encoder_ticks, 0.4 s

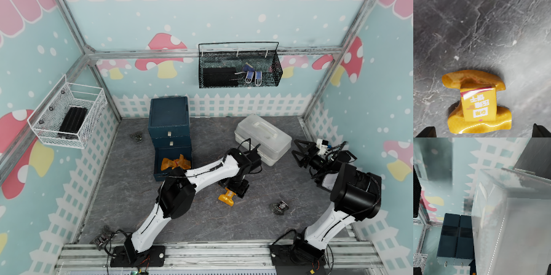R joints -31 106 41 53 -66 68, 413 -373 143, 81 58 -9, 4 -21 -98, 90. L joints -58 131 116 -75 0 -22, 241 -70 61, 0 1 -100, -57 -82 -1, 71. Camera -119 45 883, 63 0 -78, -1 -100 0
1697,3249,2511,2656,1294,2825,90,1387,3543,3365,1199,2045,1795,71

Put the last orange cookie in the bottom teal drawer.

1697,3249,2511,2656,1294,2825,90,1394,3579,3311,1283,2044,1779,71
